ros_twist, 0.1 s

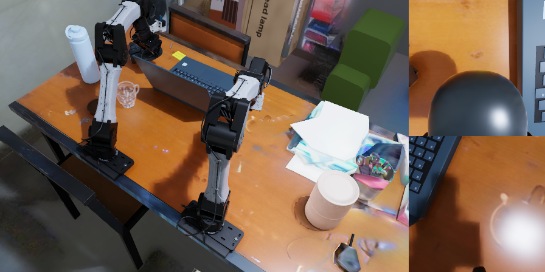R 401 -95 136, 39 27 -88, 42 -90 -9, 0. L 463 416 116, 21 -3 -98, -4 -100 2, 66. Camera -383 -480 1014, 51 37 -77, 59 -81 0

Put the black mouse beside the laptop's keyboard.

right_twist: {linear: {x: 0.000, y: 0.000, z: 0.000}, angular: {x: 0.00, y: 0.00, z: 0.00}}
right_gripper: {position: 0.000}
left_twist: {linear: {x: 0.031, y: 0.011, z: -0.167}, angular: {x: 0.00, y: 0.00, z: 0.00}}
left_gripper: {position: 0.055}
